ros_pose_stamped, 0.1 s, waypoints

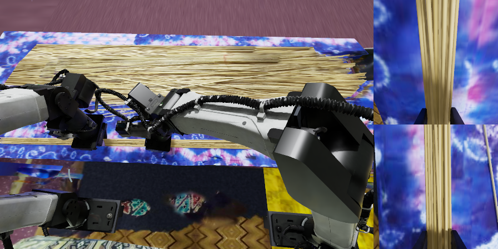R 215 131 14, -1 37 -93, 100 2 0, 25. L 208 298 13, 0 1 -100, 100 2 0, 24. Camera 37 0 542, 42 5 -91, 7 -100 -3
right_pose: {position: {x: 0.2147, y: 0.1306, z: 0.0142}, orientation: {x: -0.688, y: -0.700, z: -0.132, w: 0.137}}
right_gripper: {position: 0.0251}
left_pose: {position: {x: 0.2081, y: 0.2981, z: 0.0130}, orientation: {x: -0.699, y: -0.716, z: -0.002, w: 0.002}}
left_gripper: {position: 0.0237}

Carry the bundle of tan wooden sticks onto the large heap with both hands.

right_pose: {position: {x: 0.2460, y: 0.1127, z: 0.0342}, orientation: {x: -0.690, y: -0.699, z: -0.131, w: 0.134}}
right_gripper: {position: 0.0000}
left_pose: {position: {x: 0.2394, y: 0.2802, z: 0.0330}, orientation: {x: -0.701, y: -0.714, z: -0.002, w: 0.003}}
left_gripper: {position: 0.0000}
